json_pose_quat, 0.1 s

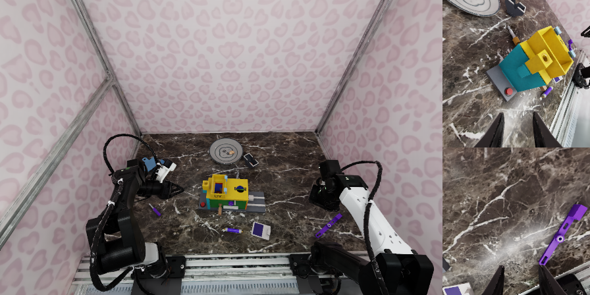R 198 -336 128, 19 -12 -97, -50 -87 1, 34. L 252 234 166, 24 -78 -58, -58 -59 56, 33. Camera -140 64 874, 66 -1 -75, -2 -100 0
{"right": {"position": [0.198, -0.336, 0.128], "rotation": [0.036, 0.960, -0.255, 0.109], "gripper": 0.034}, "left": {"position": [0.252, 0.234, 0.166], "rotation": [0.392, 0.858, -0.226, 0.242], "gripper": 0.033}}

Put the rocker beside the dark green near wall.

{"right": {"position": [0.159, -0.372, 0.088], "rotation": [0.058, 0.897, -0.422, 0.120]}, "left": {"rotation": [0.392, 0.858, -0.226, 0.241], "gripper": 0.034}}
